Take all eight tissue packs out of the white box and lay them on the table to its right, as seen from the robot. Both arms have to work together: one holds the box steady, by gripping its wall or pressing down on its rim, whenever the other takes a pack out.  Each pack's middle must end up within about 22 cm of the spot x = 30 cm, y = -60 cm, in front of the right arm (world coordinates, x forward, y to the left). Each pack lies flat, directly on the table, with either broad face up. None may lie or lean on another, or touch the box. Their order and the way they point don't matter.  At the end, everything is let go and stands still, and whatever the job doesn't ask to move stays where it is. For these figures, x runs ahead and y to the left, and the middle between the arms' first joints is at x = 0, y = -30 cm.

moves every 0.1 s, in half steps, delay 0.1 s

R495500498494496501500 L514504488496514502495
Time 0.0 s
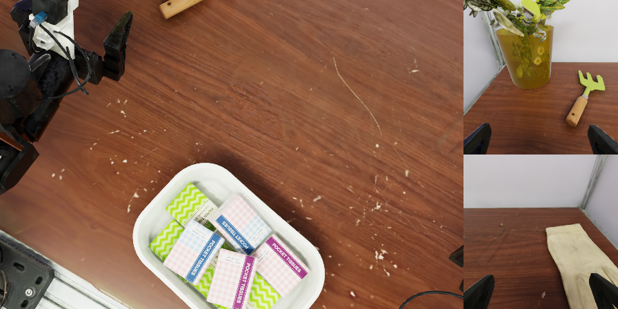C578 R595669256555526579583495444098 L455666335537518591592505461098

R488500495486492503500 L529508473494526506495
R464500492478480501500 L541508455492540507490
R442504493471468498500 L548506442490550508492
R424518491465460494500 L548510430490556510488
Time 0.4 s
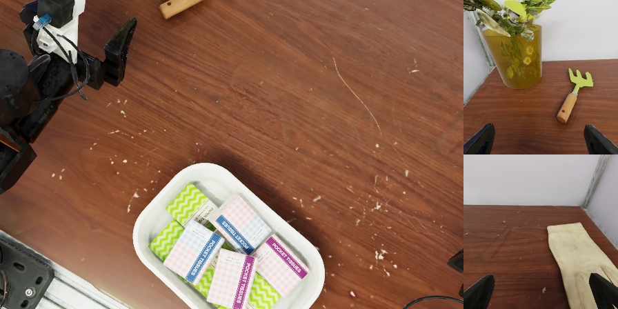C578 R593667255553529580585493447098 L458666332547519586587505452088

R414534488459454495500 L545512423490556510492
R409538484457452496500 L541518416488558511488
R410538481457452496500 L538520411485558510492
R410532481459454495500 L533522407485558510488
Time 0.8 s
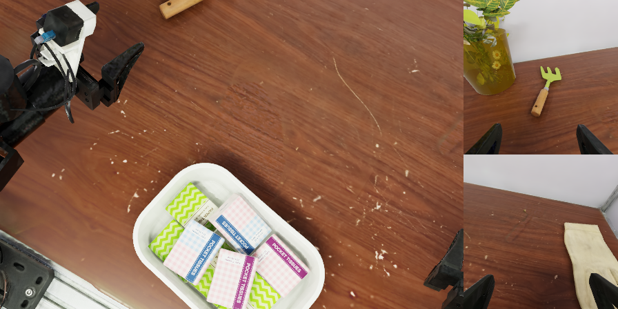C578 R582667254538538584593483466098 L464663323566522572573506431073

R412524485460454494500 L530524401485558510492
R412518485462454493500 L526526397485558510488
R415514483463454491500 L522528394485558510492
R416514480463454491500 L517526390485558510488
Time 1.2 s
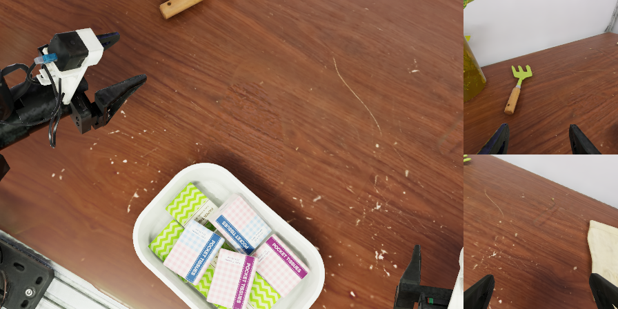C578 R569668252521550584597476490098 L469662311581526552553506415058

R418512479464454492500 L514528388485558510492
R418510479466454491495 L511526387487556509488
R418508479466454491495 L506524387487556509492
R418506479466454491500 L504522386489556508488
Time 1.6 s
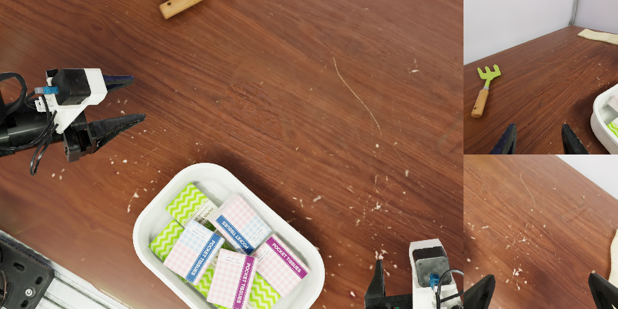C578 R557669251506563578595472515095 L471664297591530530530505405043

R418504479467456493500 L501518385488558507492
R420506478467456493500 L497512387489558506488
R420508475466456491500 L497506387491558505492
R422506474466456491500 L495502387492560502490
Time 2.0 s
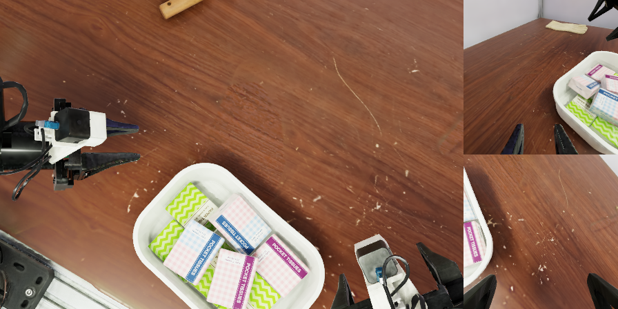C578 R544668249492573567587473540093 L470666284593535507506502400028

R422504474467456491500 L493502387492560502494
R427504474468458492500 L489502392491558500500
R426504472468458492500 L488500395491556500500
R427504471466458491500 L489498413491546500500
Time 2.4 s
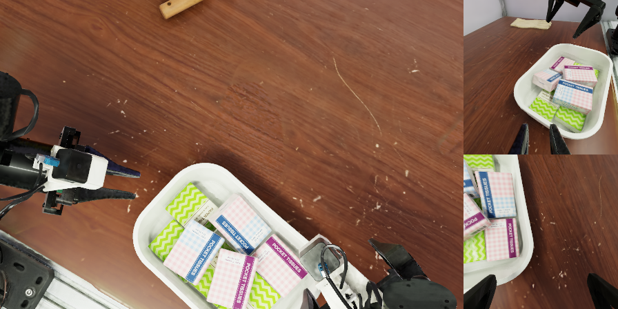C578 R532668248482583553575477562093 L470667270591538482480502402020

R425504471466456491500 L491494430490538499500
R425502471466456491495 L493490454492524498500
R424504466465454494495 L496488468493516495500
R426502465465456494500 L496486477493510495500
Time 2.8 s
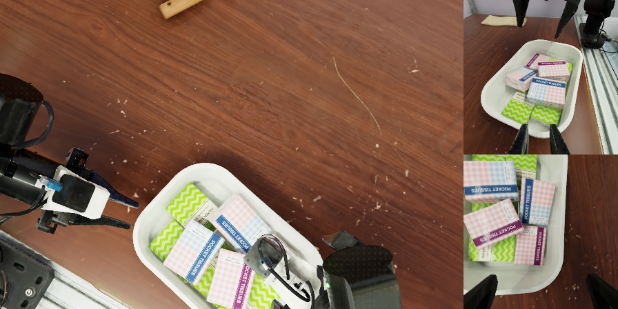C578 R520668246477591535559484579090 L469669262586540468465499406020

R435502465467460493500 L498486480493508495500
R449502466472468495500 L499486482493508495500
R460502469476472497500 L500484484493508495500
R466500471478476498500 L499486487493506495500
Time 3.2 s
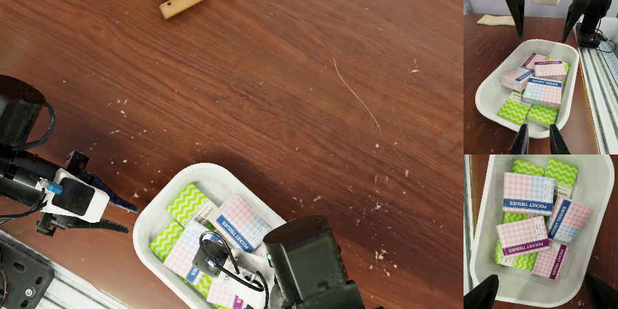C578 R510669245475595520543492590089 L469668261585540465463498407020

R468500474480478497500 L500490491495504496500
R469498476481480499500 L499496494
R476500477483482498500
R484500479486488499500
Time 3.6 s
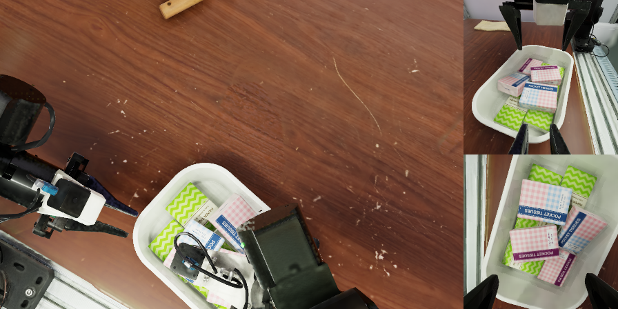C578 R506669244476596512535497594089 L469667260585537463461498408020

R485500481487488501500
R482498485489490501500
R479498486489488501500
R479498486489490501500
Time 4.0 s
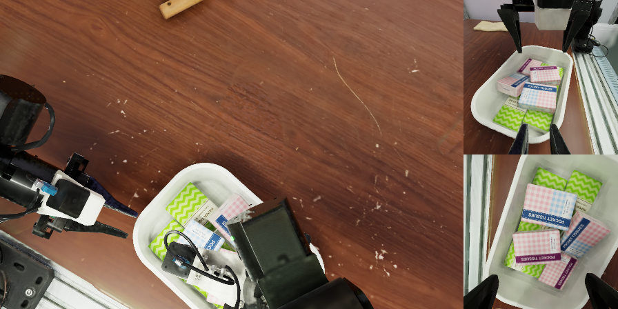C578 R504668244476597510532499595089 L469667259585537462461497408020

R485498485489492501500
R491500484491494500500
R495500482491494500500
R495500482491494500500
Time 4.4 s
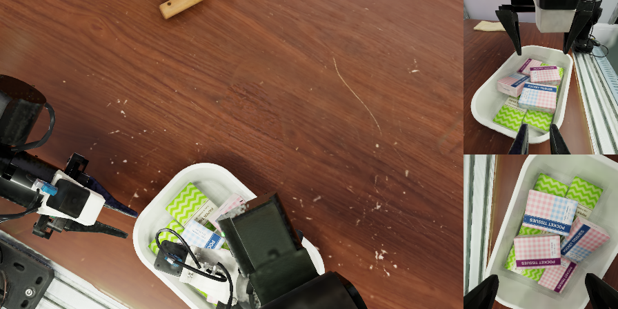C578 R502668245476597509530499595089 L469667259585537462461497408020

R495500482491494500500
R494500485492494502500
R496500489494496501500
R499500494
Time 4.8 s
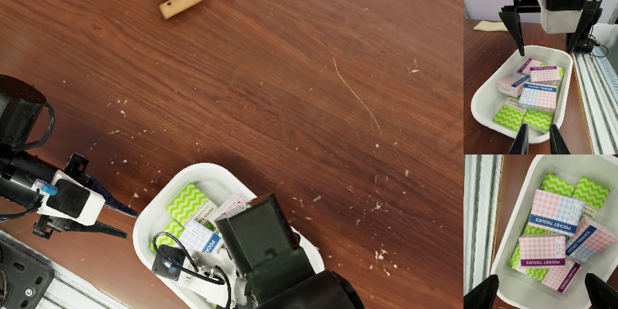C578 R502668243475597505528502596089 L469667259585537462461497408020

hold
hold
hold
hold
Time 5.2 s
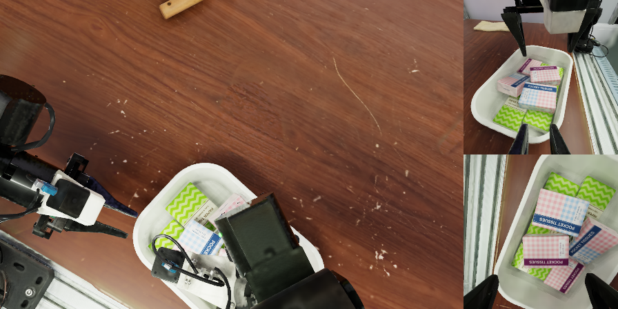C578 R502668243475597504528504596089 L469667259585537462461497408020

R500518512508500502500 L516510507507496496500
R497536520514500504500 L533518514514494492500
R501556515513500502500 L532534508512496493500
R505562509508500502500 L525538509511496496500
R504544511507502501500 L518524513509494495500
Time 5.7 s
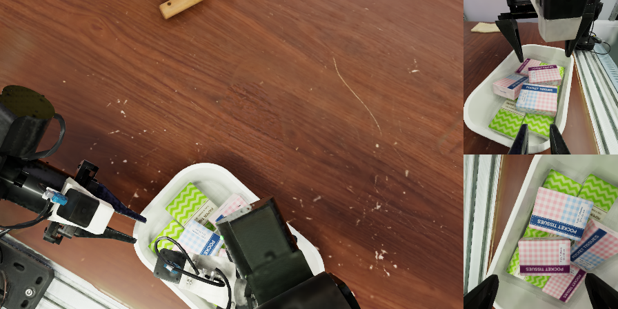C578 R501673243474596506527502596089 L472670258585536462459501409020

R503538510 L511524512506494499500
R504536507 L505524509506496499500
R506530503 L504518507504496500500
R507532501501502497500 L502520504
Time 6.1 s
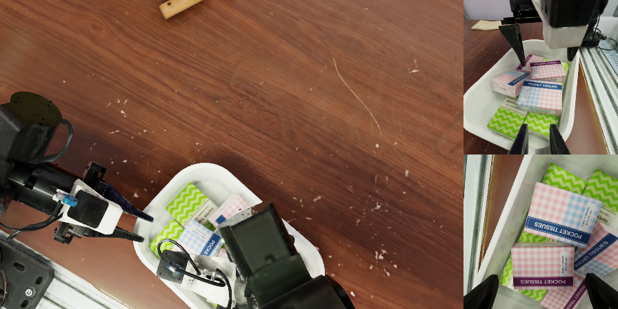C578 R501679243473596507527500596089 L473674259586536463460501408020

R508530502 L502516504
R509530500 L502516504
R511528496498502496500 L502518504
R511524494 L502520504
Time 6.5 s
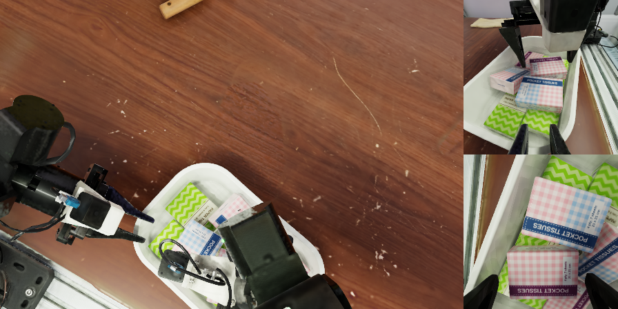C578 R501681244474596507527500596089 L473676259586536463460502408020

R511520494 L498524501
R511518494 L496530500498496505500
R510514497 L493534499498496508500
R510512497 L493534499497494511500
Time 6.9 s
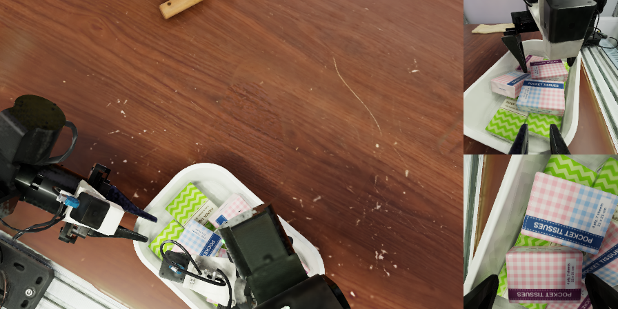C578 R501683243474596507527501596089 L474676259587533462459504409020

R510512497 L491532500500494512500
R510512497 L488532500500492512500
R510510497 L488534500499490514500
R506508499 L488534500499490514500
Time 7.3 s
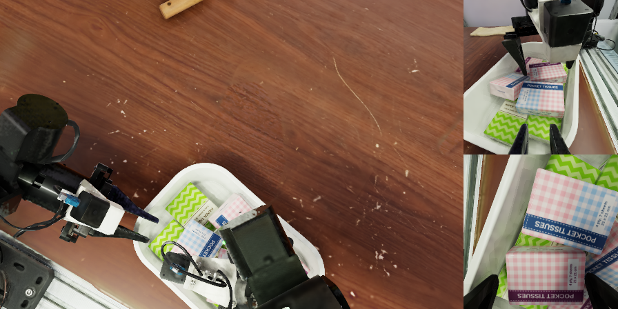C578 R502684243474596506527501596089 L474676259587531461457505410020

R505504502 L488534500497490515500
R504502503 L489532501497492515500
L489532501498492517500
L489532501498492517500
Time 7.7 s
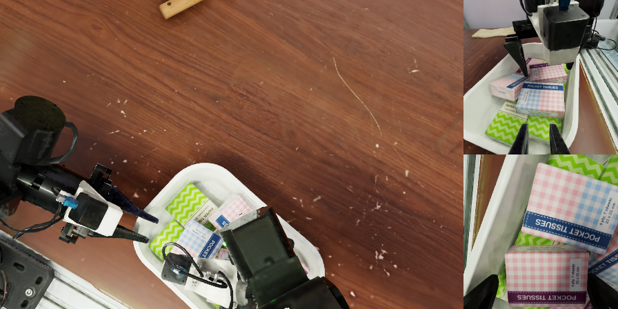C578 R502684243474596507527500596089 L474676258587530461458506410020

L489530501497492515500
L489532501498492517500
L489532501498492517500
L489532501498492517500
R500500500499500498495 L489532501498492517500
R500500500499500498495 L489532501498492517500
R500500500500500500492 L489532501498492517500
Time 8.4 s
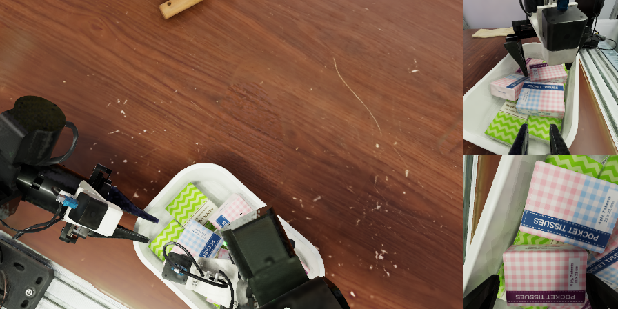C578 R502684243475597507527500596086 L474676258587530461458506410020

R498498501500500500492 L489532501498492517500
R498496501500500500492 L489532501498492517500
R499496498500500500492 L489532501498492517500
R498496501500500500492 L489532501498492517500
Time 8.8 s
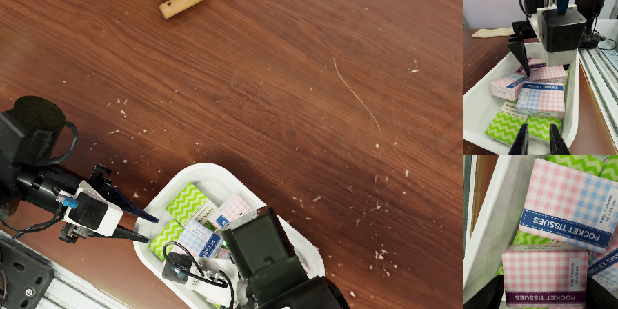C578 R502685243475597507527500596074 L474676258587530461458506410020

R498496501501500502492 L489532501497492515500
R498496501501500502492 L489532501497492515500
R498496501500500500492 L489532501497492515500
R498496501501500502492 L489530501497492515500
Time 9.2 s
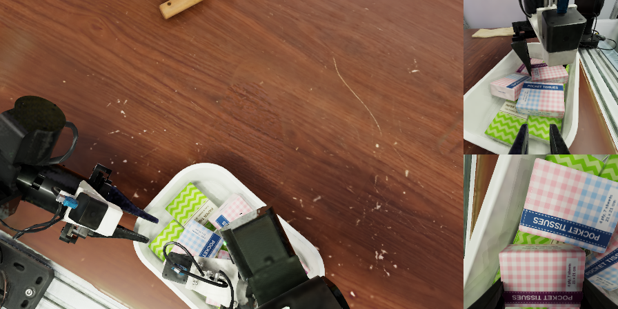C578 R502685243475597507527500596064 L474676258587530461458506410020

R498496501501500502492 L489530501497492515500
R499496503501500502492 L489530501497492515500
R496496502501500502495 L489530501497492515500
R496498502501500502495 L489530501497492515500
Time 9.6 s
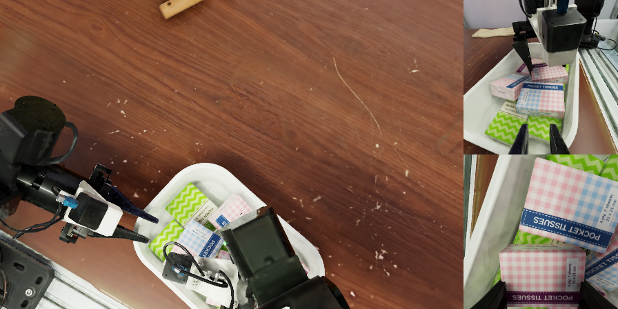C578 R502685243475597507527500596061 L474676258587530461458506410020

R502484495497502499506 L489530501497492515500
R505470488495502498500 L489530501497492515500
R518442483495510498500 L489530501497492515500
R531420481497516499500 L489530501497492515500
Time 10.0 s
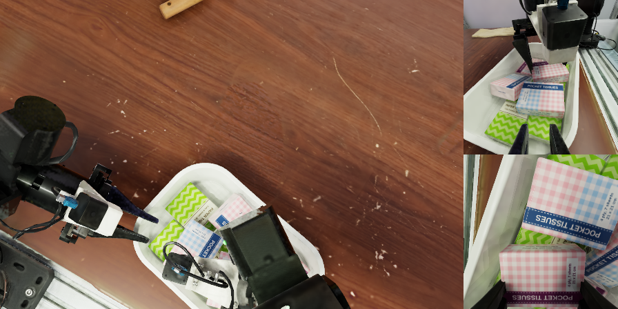C578 R503683242476597505527502596061 L474676258587530461458506410020

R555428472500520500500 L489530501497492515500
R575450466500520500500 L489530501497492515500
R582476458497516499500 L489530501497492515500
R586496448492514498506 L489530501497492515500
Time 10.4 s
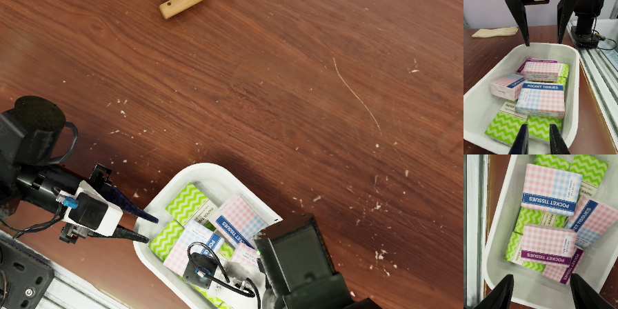C578 R511671241475596512537498593057 L474676258587530461458506410020

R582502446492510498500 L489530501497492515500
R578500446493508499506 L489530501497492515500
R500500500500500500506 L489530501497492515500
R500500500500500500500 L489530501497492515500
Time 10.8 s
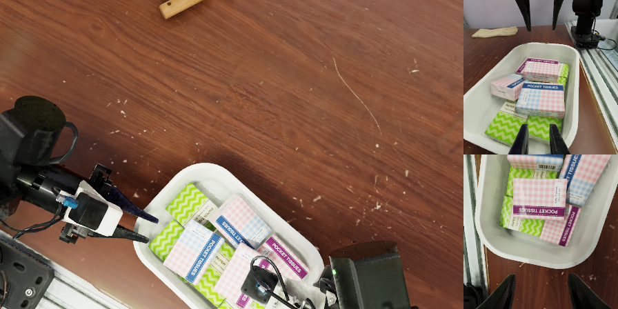C578 R524669235477597513547499588053 L474676258587530461458506410020

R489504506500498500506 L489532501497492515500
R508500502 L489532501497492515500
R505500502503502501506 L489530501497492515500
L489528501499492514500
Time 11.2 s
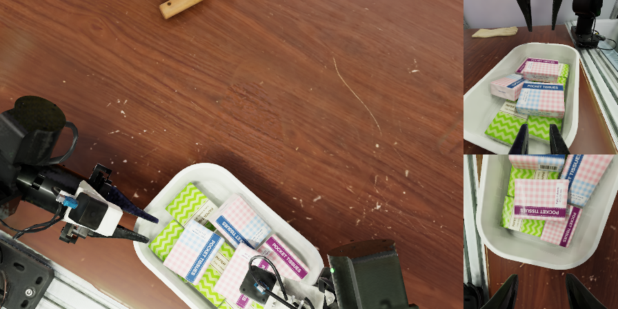C578 R523669236477597512545499589048 L474676258587530461458506410020

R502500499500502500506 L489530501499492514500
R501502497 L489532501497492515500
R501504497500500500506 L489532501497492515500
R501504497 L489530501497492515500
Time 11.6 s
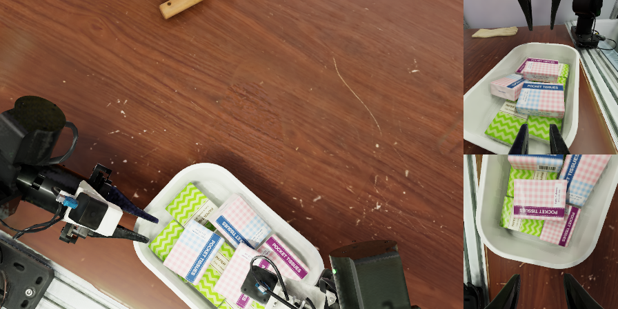C578 R523669236477596513546499589043 L474676258587530461458506410020

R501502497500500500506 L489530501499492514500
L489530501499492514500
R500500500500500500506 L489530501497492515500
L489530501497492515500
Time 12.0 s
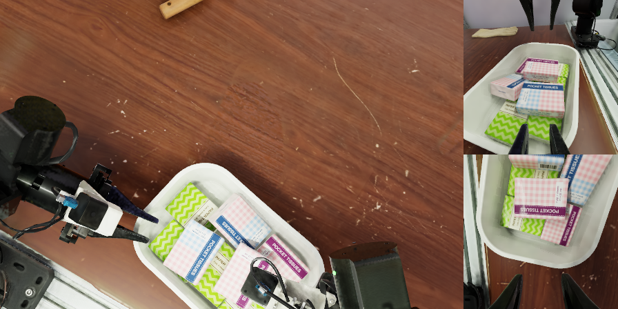C578 R523669236477596513546499589039 L474676258587530461458506410020

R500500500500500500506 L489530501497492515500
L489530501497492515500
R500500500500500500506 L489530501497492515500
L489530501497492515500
